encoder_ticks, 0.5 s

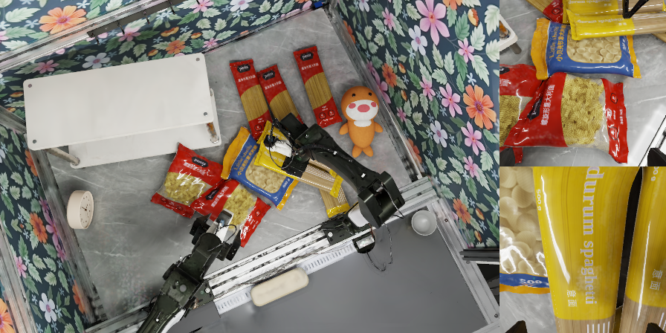R joints 18 89 65 -63 -9 -25, 257 -201 107, -1 15 -99, 68 -73 -12, 80. L joints -58 49 49 -44 -4 -3, 152 84 225, 44 -57 -69, -80 -59 -2, 95. Camera 51 44 1524, 17 -7 -98, -41 -91 0
2251,3063,2785,1334,1951,1768,80,1382,2605,2605,1551,1999,2016,95

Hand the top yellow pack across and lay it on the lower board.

2257,3063,2795,1300,1932,1761,78,1381,2605,2622,1544,2008,2005,95
